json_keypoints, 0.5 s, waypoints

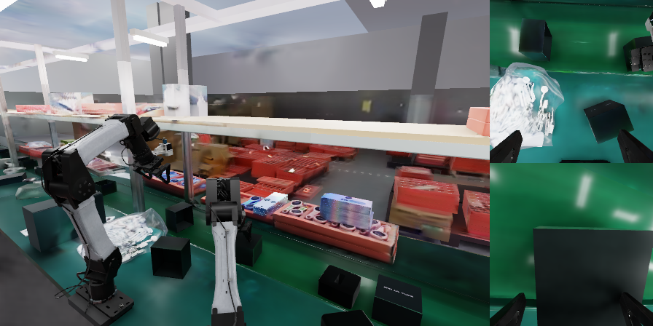R 426 25 64, 28 -18 -94, 18 -96 24, 95. L 272 281 314, 46 2 -89, 1 -100 -2, 95. Camera -316 -467 593, 83 51 -24, 53 -85 0
{"right": {"points": [393.2, 46.8, 176.7, 416.3, 79.4, 49.9, 436.5, -30.0, 77.2]}, "left": {"points": [216.4, 278.3, 420.5, 272.9, 223.5, 313.3, 271.4, 338.1, 315.2]}}

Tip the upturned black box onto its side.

{"right": {"points": [405.8, -5.8, 185.0, 422.0, 59.1, 70.1, 440.2, -53.9, 65.9]}, "left": {"points": [216.3, 278.3, 420.5, 272.8, 223.4, 313.3, 271.4, 338.0, 315.2]}}
